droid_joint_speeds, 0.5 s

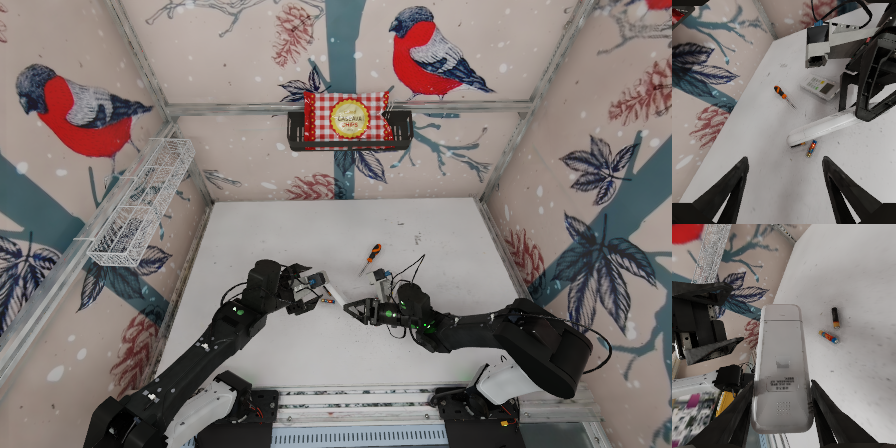R joints 44 87 22 46 -27 52, 217 11 112, 29 91 -30, 37 -39 -84, 56. L joints -27 56 34 -11 19 43, 261 114 176, 57 -64 -51, -81 -37 -45, 75. Camera -117 55 875, 64 -1 -77, -1 -100 0

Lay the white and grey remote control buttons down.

[0.16, -0.04, 0.04, -0.21, 0.18, -0.26, 0.57, -0.14, 0.00, 0.17, -0.41, -0.28, -0.68, 0.18]
